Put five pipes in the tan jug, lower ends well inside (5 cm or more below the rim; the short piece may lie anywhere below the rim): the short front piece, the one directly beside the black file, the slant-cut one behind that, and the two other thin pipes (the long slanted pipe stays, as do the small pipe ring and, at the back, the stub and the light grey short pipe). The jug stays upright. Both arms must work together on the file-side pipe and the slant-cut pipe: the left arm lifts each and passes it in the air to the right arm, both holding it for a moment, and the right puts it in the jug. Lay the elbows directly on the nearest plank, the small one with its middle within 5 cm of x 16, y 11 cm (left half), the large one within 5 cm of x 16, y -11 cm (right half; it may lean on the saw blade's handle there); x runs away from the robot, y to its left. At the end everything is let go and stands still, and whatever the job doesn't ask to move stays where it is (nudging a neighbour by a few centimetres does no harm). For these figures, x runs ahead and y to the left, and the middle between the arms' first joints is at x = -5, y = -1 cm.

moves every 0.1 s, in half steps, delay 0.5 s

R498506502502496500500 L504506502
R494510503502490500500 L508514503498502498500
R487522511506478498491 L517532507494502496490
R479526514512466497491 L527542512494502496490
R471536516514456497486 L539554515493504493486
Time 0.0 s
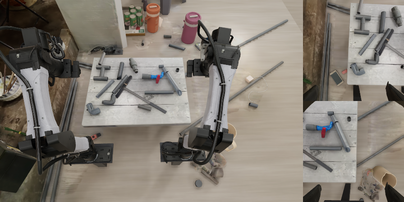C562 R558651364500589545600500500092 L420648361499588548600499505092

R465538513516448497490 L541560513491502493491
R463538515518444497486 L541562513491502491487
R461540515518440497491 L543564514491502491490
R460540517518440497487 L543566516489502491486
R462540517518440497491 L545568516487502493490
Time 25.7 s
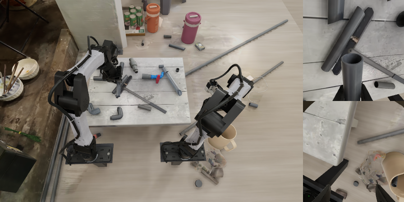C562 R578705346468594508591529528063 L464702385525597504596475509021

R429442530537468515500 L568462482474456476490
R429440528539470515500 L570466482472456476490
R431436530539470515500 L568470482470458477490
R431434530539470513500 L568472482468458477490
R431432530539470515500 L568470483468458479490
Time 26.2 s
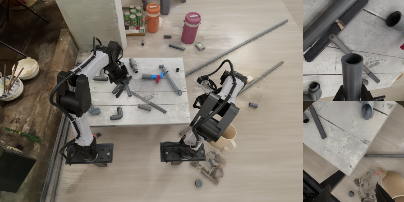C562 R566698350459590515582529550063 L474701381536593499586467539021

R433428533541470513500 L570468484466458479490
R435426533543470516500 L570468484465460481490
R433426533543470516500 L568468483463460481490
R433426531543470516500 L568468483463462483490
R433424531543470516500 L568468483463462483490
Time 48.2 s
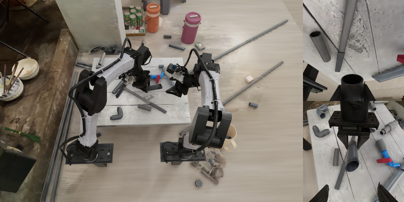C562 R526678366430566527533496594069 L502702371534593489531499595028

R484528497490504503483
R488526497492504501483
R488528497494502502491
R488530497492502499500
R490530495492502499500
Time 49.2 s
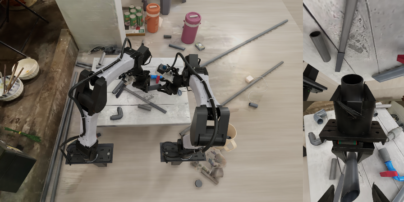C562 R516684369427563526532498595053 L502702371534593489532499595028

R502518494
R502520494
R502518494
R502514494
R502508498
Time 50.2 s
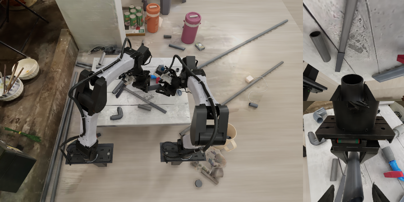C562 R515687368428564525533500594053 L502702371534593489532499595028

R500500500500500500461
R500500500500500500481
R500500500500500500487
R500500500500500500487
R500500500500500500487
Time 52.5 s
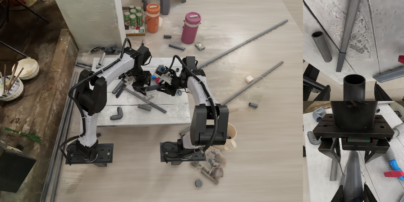C562 R515688368428565524534502594028 L501702370532594486532503595059

R570454500506520495490 L466494541523546494494
R576460500505528492490 L466498541524550496494
R582468499501534490490 L466504543524554496494
R585474497495538490490 L464510543524556498500
R585476493491542489490 L462512545522556498495
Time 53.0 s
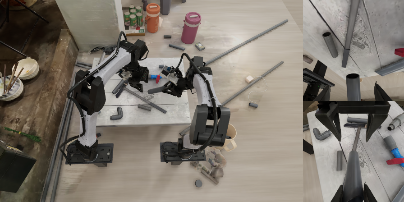C562 R523685364430567523538509592028 L497694372532594487540499592059

R585478491489544489490 L460512545524556498500
R585478487487544489490 L460512547524556498495
R586478485487546489490 L460512545526556498500
R586480481487546491490 L460512547526556498500
R584480475485546491490 L458512545524556498500
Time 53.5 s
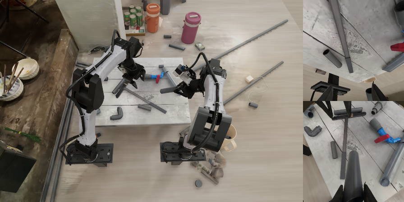C562 R538683363438571532557514581028 L491695377532594487565488575050

R583480471485546493490 L458514545524556500500
R583480469485544493490 L458514545524556500500
R581484465485544493490 L460512545526556500500
R579488462483544493490 L460510547526556498500
R576500458482542495490 L458510549526556498500
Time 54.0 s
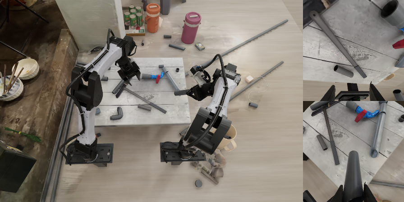C562 R556683358452579538580522555028 L484698382530594488586478546045

R574510456482542497490 L458512551526556498500
R568524453482540499490 L460512551526556498500
R560536451482536501490 L460510551526556498500
R553548446482534503490 L460510551528556498500
R553552446482534503490 L460510551528556498500
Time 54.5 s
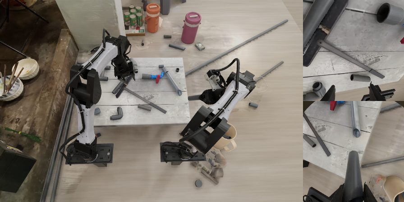C562 R569684351464584540592526529028 L478700386528595488595474517045

R551552446482534503490 L460514549526556498500
R549552444482532503490 L460520549524554498500
R547552442482532505490 L464532545520546500500
R547550440484532505490 L471540540516540499500
R545550440484532505490 L479544532508528501500
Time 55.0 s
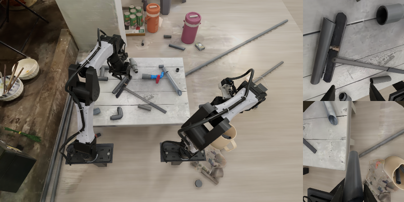C562 R583691341474589538596529498028 L471703393527596490593471479045

R543550439484532505490 L484550525502518502500
R539548441483530507490 L486540523500510502500
R534542447485526507490 L488526523
R528534454488522505490 L488512525
R523526462490518503490 L488504525506500500500
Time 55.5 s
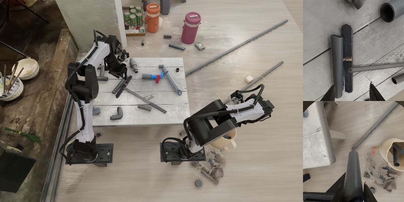C562 R593702331479592534591531474028 L466709397527596490584472453045

R519520467492514503490 L488504523
R516518471492512501490 L488504523506500500500
R514514475494510502490 L488502523506500500500
R512512477494510502490 L488502523506500500500
R510510481496508502490 L490502519
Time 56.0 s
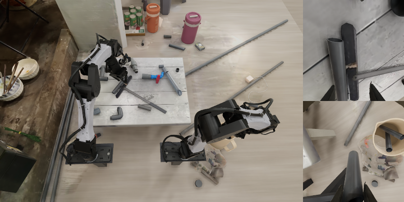C562 R599710323480593530585531457028 L466715397525596486582471450045

R510510481496508500490 L493502513
R510510481496508502490 L497500508
R510510481496508502490 L502498504
R507508485496506502490
R507502487
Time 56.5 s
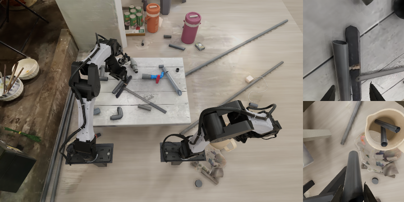C562 R601713319481594528581531451028 L465715398525596487582472450045

R505500490
R505500490
R505500490
R505500490
R505500492
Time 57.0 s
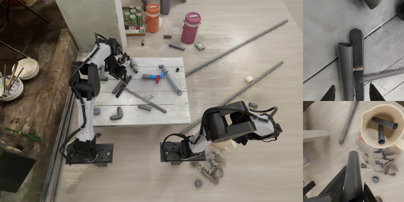C562 R602715317481594528579532448028 L465715400525596488582472449045

R504500496
hold
R504498500
R504498500
R504498500
R504498500
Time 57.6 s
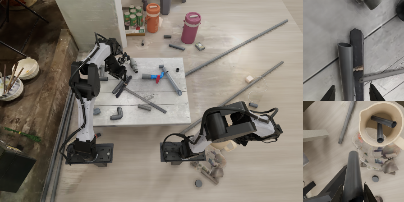C562 R603715316481594527578531446028 L465715400525596488582472449045

R504498500
R504498500
R502498500
R504496500
R512498505500496496490 L500506500
R519500508500494494490 L498510500
R535506517501486492490 L498522498496498500500
R548510524503480488490 L497534492490500501500
R562516531503472484490 L497542490488500501500
R563520537503466482490 L497542490490500501500
R557530539504462480490 L498530494492500501500
R547538534504460480490 L498524494494500502500
R526548528503462484490 L498520494
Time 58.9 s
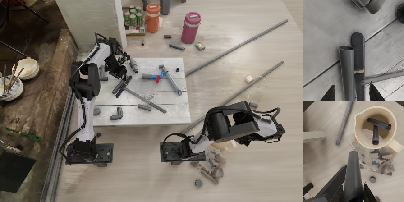C562 R609716317484595527580528448028 L465717400525596488582472449045

R510558527501464486490 L497520492
R492566525501472490490 L497520492494500502491
R470578526500478500490 L497520492494500502491
R456586522498484506490 L497518492494500500484
R456586524497488508490 L499518490494500500488
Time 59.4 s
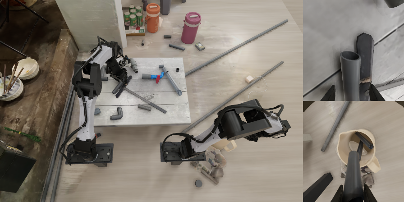C562 R622724322492596527592518464028 L465722400525596485582471450045

R456584524497492508490 L499516490494500500479
R458582525497494510490 L501514490494500500484
R458572521497496510490 L501512490494500500489
R460564519497498510490 L501512492496500500489
R463548513497500508490 L499512492496500500489
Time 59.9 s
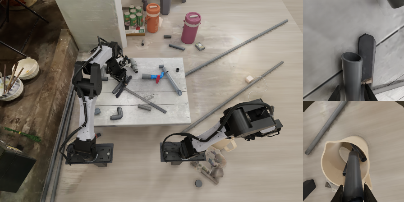C562 R624737327497596528596510474028 L464723400524596485582471451026

R465536509497500508490 L501512490
R467522505497498508514 L501506492
R469514506497498508506 L501500492
R472512504497498508500 L500484494502500498490
R472512504498498506500 L500466496506500498490
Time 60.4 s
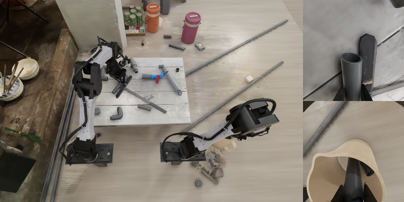C562 R622750331497596528597510476028 L464723400524596485582471451021

R474512504498496506500 L500442494510500497490
R474510504498496506500 L500418498516500497490
R478508502500498506500 L502396504522500498490
R484506499 L501380510528500496490
R490504499 L503374514532500497490
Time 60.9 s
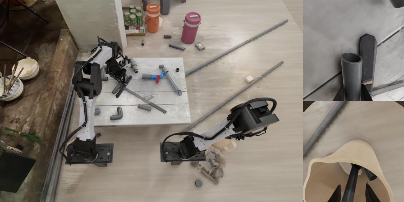C562 R621752331496596528596511475033 L464723400525596484582471451021

R496500502 L501390512526500496490
L499402510524500498490
L499412508522500498490
L501406508522500498490
L501402508524500498490
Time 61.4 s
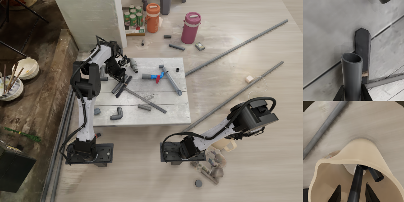C562 R618753331494596527596513477033 L464719399526596487582471450021

L499404508524500496490
L499408510522500498490
L500410506522500498490
L501410508522500498490
L501408510524500496490
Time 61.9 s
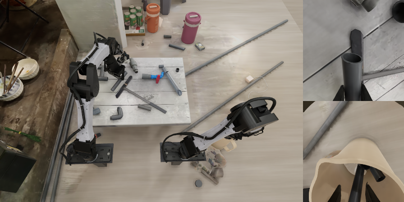C562 R618753331493596527596513476033 L465713400526596491582473449021

L501412510522500498490
L501416510522500498490
L501420510520500498490
L499420510520500498490
L501420510522500498490
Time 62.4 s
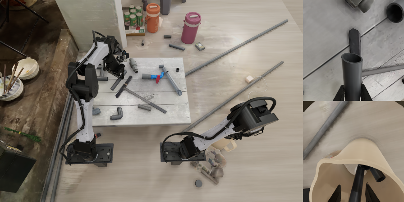C562 R618753331493596527596513476033 L465710400527596493582474448021

L501424512522500498490
L499438510518500497490
L499462508510500499490
L500486504
hold
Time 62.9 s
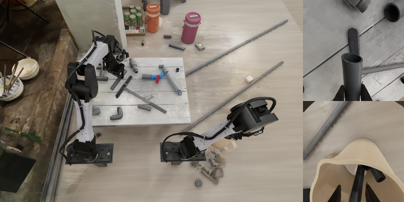C562 R618753331493596527596514476033 L464708399527596494581474448021

L498504500
L498504500
L498504500
hold
hold
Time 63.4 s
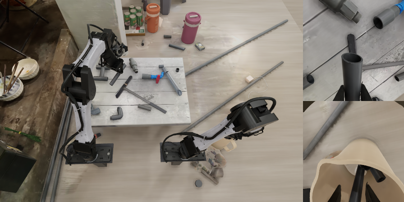C562 R618753331493596527596514476033 L465699401528596502581477446021

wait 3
R504492500500500498500 L504498498498496500490
R508484503500500496500 L506494495496492500490
R518464505503500490500 L513488491488482499490
R525442508503500484500 L521482486484472499490
R531416509505500482505 L531488487480464496490
R529406508505500484505 L542502479474458496490
R519406508505498488510 L544512476468454495490
R513406509505496488507 L548518476466452493490
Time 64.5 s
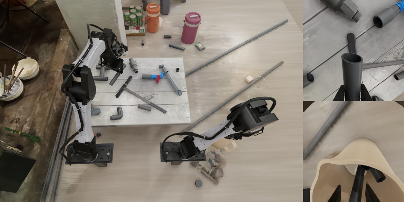C562 R618753332493596527596514476033 L465698400528596501582477447021

R495412514509488491507 L548522474464450493490
R480420520511482493500 L550522474464450493490
R464430527515472493500 L550520474464450493490
R453436530516466495500 L550518474465450491490
R441440531518464497505 L550518472463450491490
